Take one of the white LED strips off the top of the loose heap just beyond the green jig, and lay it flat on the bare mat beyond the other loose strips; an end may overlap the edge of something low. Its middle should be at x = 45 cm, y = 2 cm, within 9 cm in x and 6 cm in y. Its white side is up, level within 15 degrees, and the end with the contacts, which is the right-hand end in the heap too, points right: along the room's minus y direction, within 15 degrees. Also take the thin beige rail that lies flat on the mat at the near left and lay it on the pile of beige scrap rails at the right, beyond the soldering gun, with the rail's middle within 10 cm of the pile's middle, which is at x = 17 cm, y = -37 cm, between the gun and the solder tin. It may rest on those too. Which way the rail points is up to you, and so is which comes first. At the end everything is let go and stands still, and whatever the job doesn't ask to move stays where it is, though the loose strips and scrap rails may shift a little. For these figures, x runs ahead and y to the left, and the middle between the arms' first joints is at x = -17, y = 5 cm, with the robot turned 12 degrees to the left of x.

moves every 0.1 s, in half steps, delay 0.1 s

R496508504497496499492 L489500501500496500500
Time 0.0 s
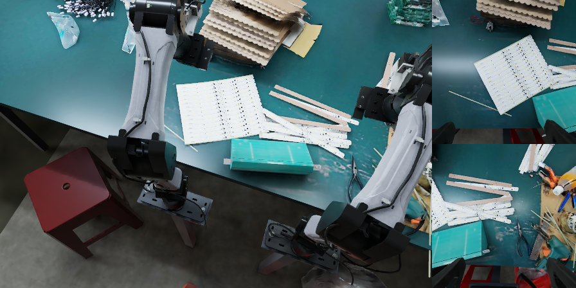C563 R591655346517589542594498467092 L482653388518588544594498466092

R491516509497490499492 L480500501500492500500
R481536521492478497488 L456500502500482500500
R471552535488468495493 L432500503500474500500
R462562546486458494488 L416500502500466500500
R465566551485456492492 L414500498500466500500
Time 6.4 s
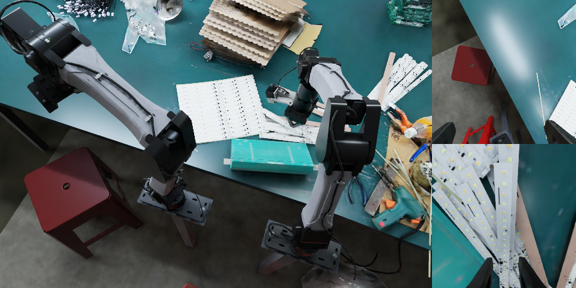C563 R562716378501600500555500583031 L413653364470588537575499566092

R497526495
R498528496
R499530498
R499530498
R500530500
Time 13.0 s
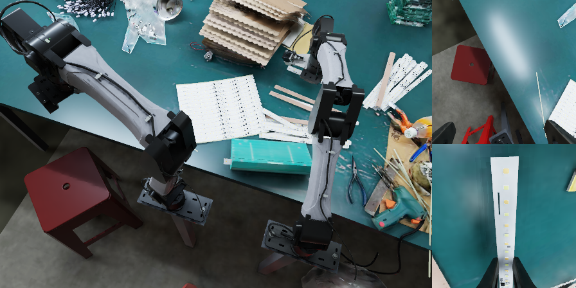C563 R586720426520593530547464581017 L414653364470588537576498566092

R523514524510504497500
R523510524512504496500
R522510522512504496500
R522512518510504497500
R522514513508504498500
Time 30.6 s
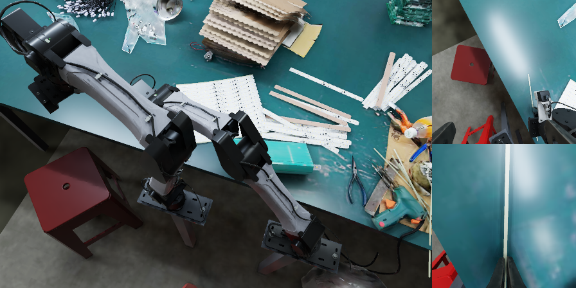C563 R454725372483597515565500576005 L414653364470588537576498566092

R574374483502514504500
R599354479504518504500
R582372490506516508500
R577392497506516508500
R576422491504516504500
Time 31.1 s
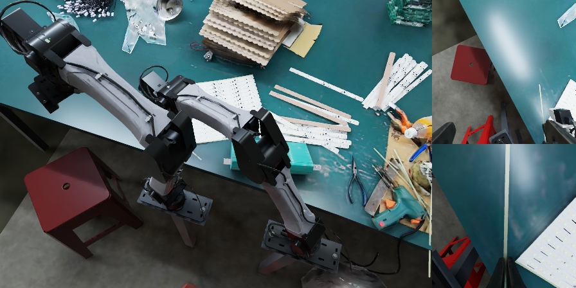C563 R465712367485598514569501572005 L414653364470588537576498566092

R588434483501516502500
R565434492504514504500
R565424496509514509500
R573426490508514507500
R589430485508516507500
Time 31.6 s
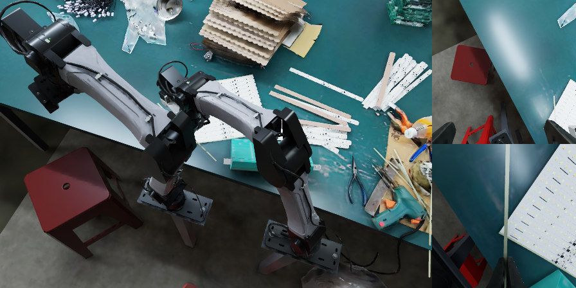C563 R479707365487598513574501567005 L414653364470588537576498566092

R564434495511512508500
R567440495511514508500
R571448494511512508500
R588456487510516506500
R566452498511512508500
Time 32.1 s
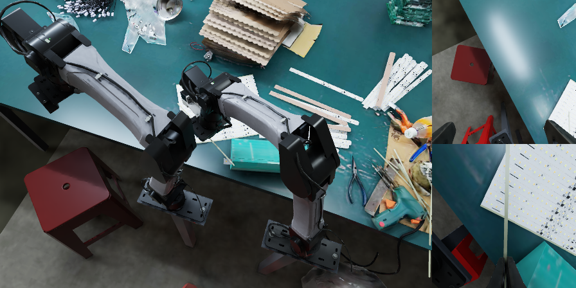C563 R493703361489598513580501561004 L414653364470588537576498566092

R563452500513510509500
R566458498513510507500
R585464491510512506500
R566460498512508505500
R564460499513508507500
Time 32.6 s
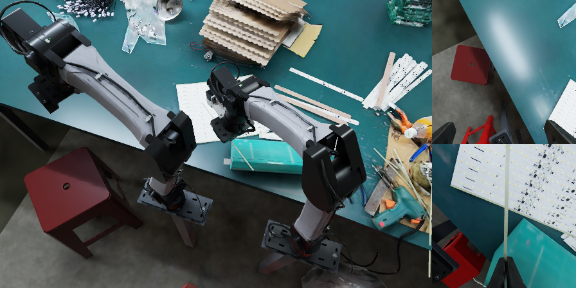C563 R509702359490598515585501552004 L414653364470588537576498566092

R568464497513506507500
R583468492512508505500
R564466497512506505500
R560466499513506507500
R565470496510506506500
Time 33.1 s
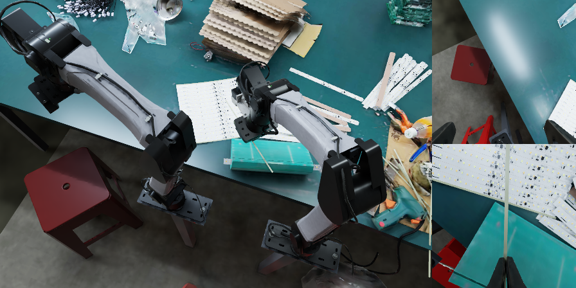C563 R523700358492598517589499545004 L414653364470588537576498566092

R581472493510508506500
R563468495510504506500
R559470493510502506500
R563472491508502507500
R578476486507504505500
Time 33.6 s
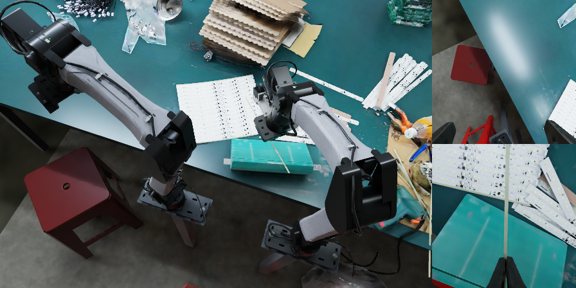C563 R537700359493598519593499538004 L414653364470588537576498566092

R559474488507502505500
R555474486507500505500
R561476483507500505500
R576478478506504504500
R557476480506502504500
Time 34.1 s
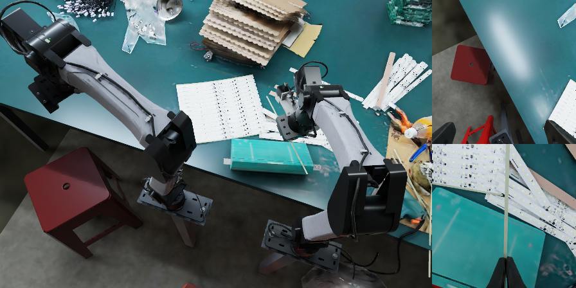C563 R552700358494598520595500531004 L414653364470588537576498566092

R552474478505498502500
R557476476505498502500
R572476473507502501500
R555476475507502501500
R548476471506498499500
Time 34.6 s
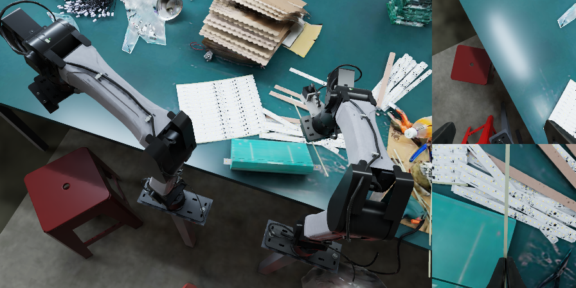C563 R568700357497598522597498523004 L414653364470588537576498566092

R554476469506498499500
R570478465508502498500
R552478470506502499500
R545478469507498496500
R549476469507498496500
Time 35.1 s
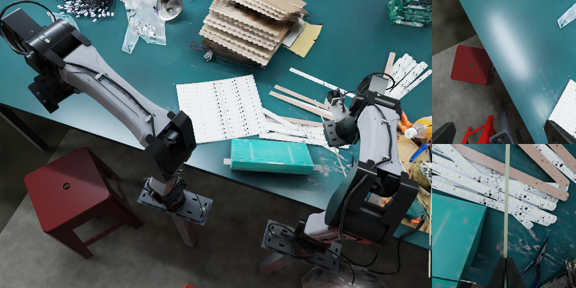C563 R582700353500598522598496517004 L414653364470588537576498566092

R566476462509502496500
R551476468507502496500
R546476470509498496500
R548476471508498494500
R565476465508502494500
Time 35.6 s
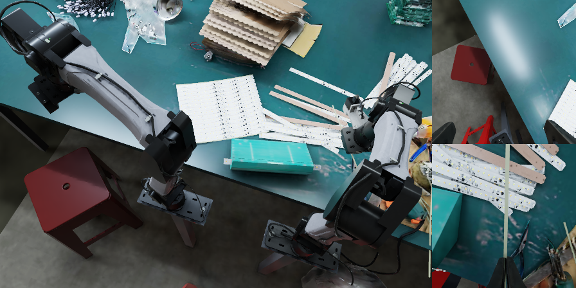C563 R593700348504597522599493514004 L414653364470588537576498566092

R551478472508502494500
R551478477508500494500
R558478478510500493500
R574478474509504491500
R562474485511504490500
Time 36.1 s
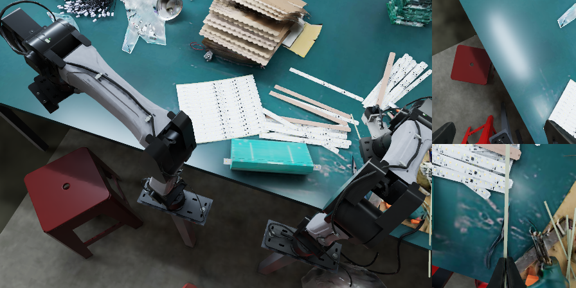C563 R606701339507598521599491507004 L414653364470588537576498566092

R563474491512502487500
R570476487511502486500
R586480479510506484500
R570478487511504486500
R568484488510502484500
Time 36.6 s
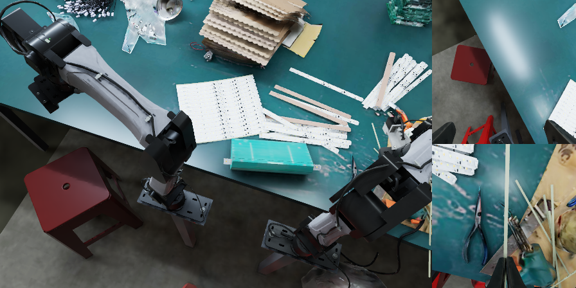C563 R618702332512597520599488500004 L414653364470588537576498566092

R571490485507504483500
R581498479507506483500
R580506476503508483500
R569508481500506482500
R556506487497502481500
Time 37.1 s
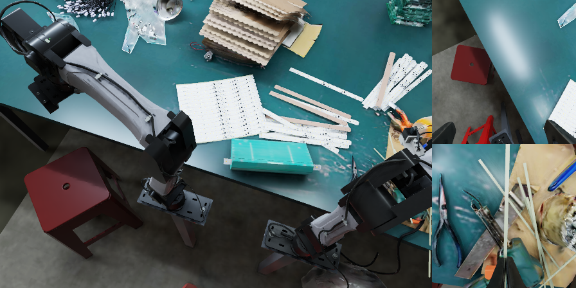C563 R629707327516597519599485494004 L414653364470588537576498566092

R542498490498502483500
R532502488496502487500
R523506488494502487500
R518512487491502491500
R513514487492502493500
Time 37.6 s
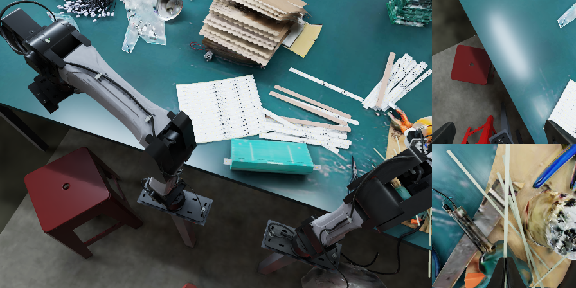C563 R635710326522596516598479493004 L414653364470588537576498566092

R513510489492502493500
R511504490494500492500
R511502490494500492500
R511504490495500494500
R510504493495500494500
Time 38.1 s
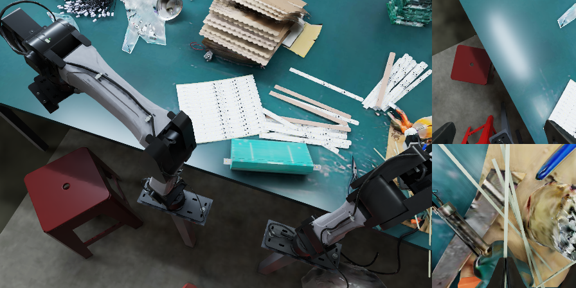C563 R636713324523597512597478493004 L414653364470588537576498566092

R508502494497500495500
R506496495499500494500
R505492497
R505490497
R504490496
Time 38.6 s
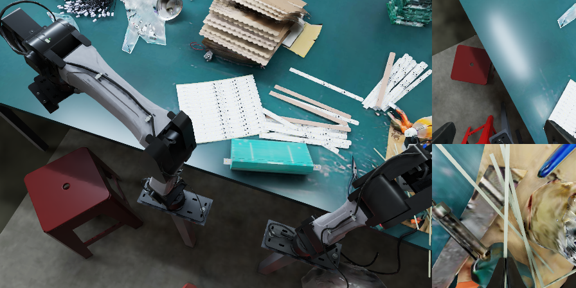C563 R636715324523597511597478493004 L414653364470588537576498566092

R504490496
R504490496
R504488496
R504488496
R503488496
R504490498
R504488498
R504488498
R503488496
R504488498
R504488498
R504488498
R503488496
R504488498
R504490498
R504490498
R504490498
R504490498
R504490498
R502490499
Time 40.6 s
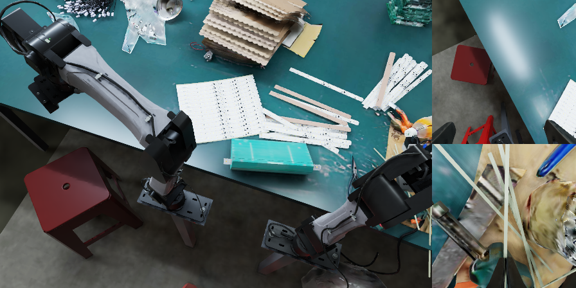C563 R637715324524597510597477493004 L414653364470588537576498566092

R502490499501500497514
R502490499501500497513
R500490500501500497508
R500490500
R500490500
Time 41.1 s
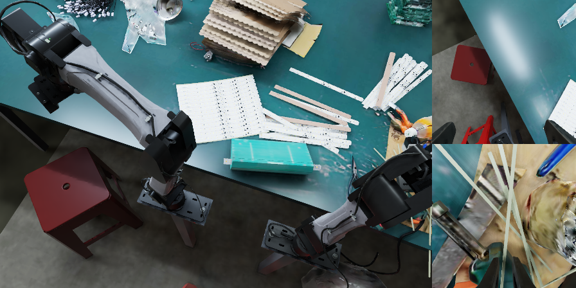C563 R637715324524597510597477493017 L414653364470588537576498566092

R502490499
R499480498
R496472497
R489450496
R481432494
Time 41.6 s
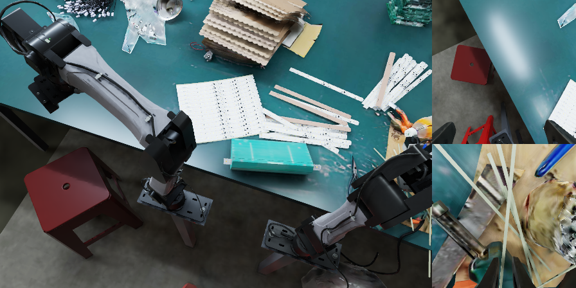C563 R637715324525596510597476493017 L414653364470588537576498566092

R470416504501500506520
R462404514503500510520
R446408536506500521520
R428418547509502531509
R426438544508502534505
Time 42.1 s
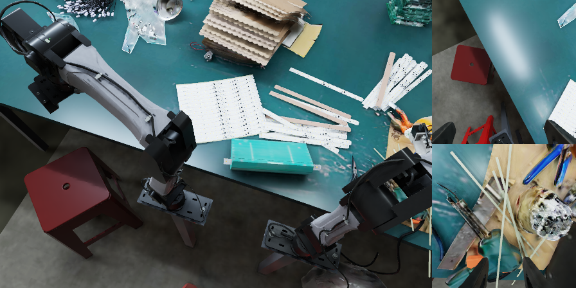C563 R634700326524596512597476495042 L414653364470588537576498566092

R431456537508504534500
R446480518505504529500
R461492511503506523500
R472498507503504519500
R480498510503504514500
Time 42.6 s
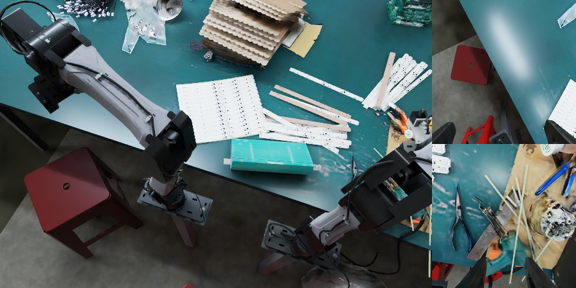C563 R627693331515598514599486494045 L414653364470588537576498566092

R484496513504502512500
R487496513504502512500
R487496513504502512500
R487496513504502512500
R487498513504502512500
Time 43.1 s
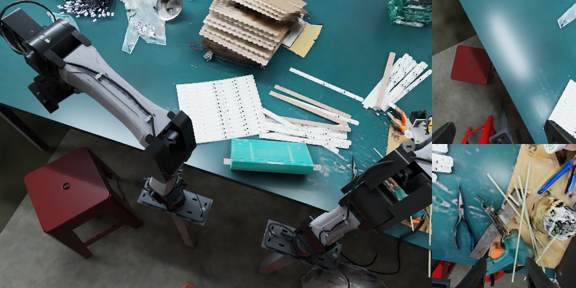C563 R626693330514598514599487493045 L414653364470588537576498566092

R487498513505502511500
R487498513505502511500
R487498513505502511500
R488498513504502512500
R488498513503502510500
R490498512503500510500
R489500510502500508500
R491498509502500508500
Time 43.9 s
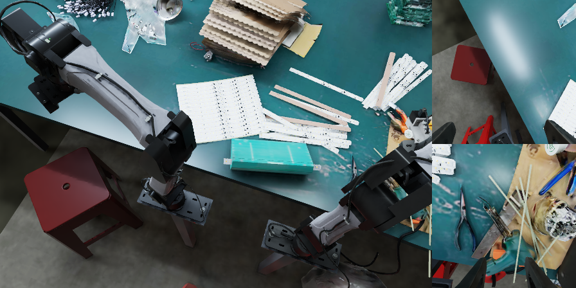C563 R626693331513598514599488493045 L414653364470588537576498566092

R491498509502500508500
R491500509502500508500
R491500509504500507500
R491500509502500508500
R493500508502500508500
R493500508501500506500
R493500508501500506500
R493500508503500505500
R493500508501500506500
R493500508501500506500
R493500508501502506500
R493500508501502506500
R492500506501502506500
R494500505501500506500
R494500505501500506500
R494500505501500506500
R494500505501500506500
R494500505501500506500
R494500505501500506500
R494500505503500505500
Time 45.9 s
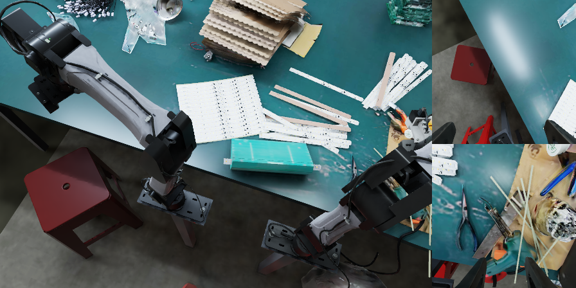C563 R625693331512598515599489493045 L414653364470588537576498566092

R494498505
R496498504
hold
hold
hold
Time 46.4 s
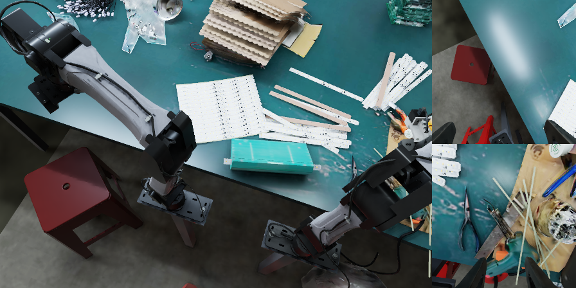C563 R625693332510598515599491493045 L414653364470588537576498566092

hold
hold
hold
hold
hold
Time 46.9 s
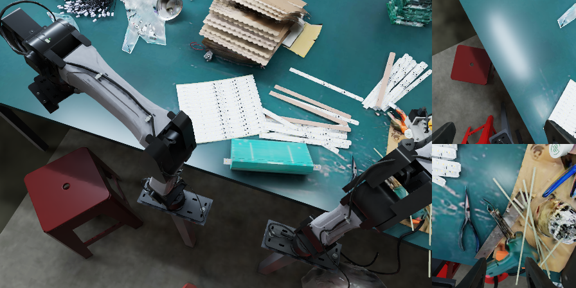C563 R625693332510598515599491493045 L414653364470588537576498566092

done
